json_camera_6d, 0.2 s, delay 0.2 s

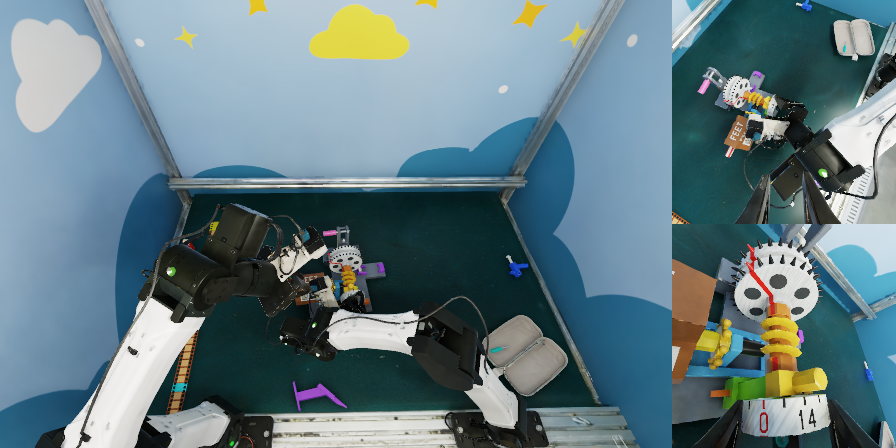R 36 197 880, 33 -37 87, 76 -43 -48, 64. L -64 110 622, 54 22 81, 51 68 -53, 24. Camera 906, 2 -63 -78
{"right": {"position": [0.036, 0.197, 0.880], "rotation": [-0.552, -0.822, -0.141, 0.764, -0.432, -0.479], "gripper": 0.064}, "left": {"position": [-0.064, 0.110, 0.622], "rotation": [0.666, -0.701, -0.256, 0.511, 0.679, -0.527], "gripper": 0.024}}

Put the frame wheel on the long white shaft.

{"right": {"position": [0.031, 0.196, 0.881], "rotation": [-0.404, -0.897, -0.182, 0.887, -0.335, -0.318], "gripper": 0.024}, "left": {"position": [-0.064, 0.110, 0.622], "rotation": [0.666, -0.700, -0.257, 0.510, 0.679, -0.528], "gripper": 0.023}}
